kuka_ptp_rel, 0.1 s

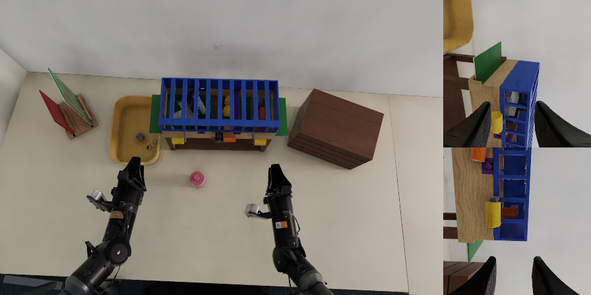R joints 34 83 -26 32 -57 -107, 365 -162 241, 99 15 -3, 3 -1 100, 29. L joints -33 71 -32 -61 -31 -43, 352 195 260, 96 -7 -26, 26 2 96, 35. Camera 195 -3 1002, 28 -2 -96, 5 -100 3

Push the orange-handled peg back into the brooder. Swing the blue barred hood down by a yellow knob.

END
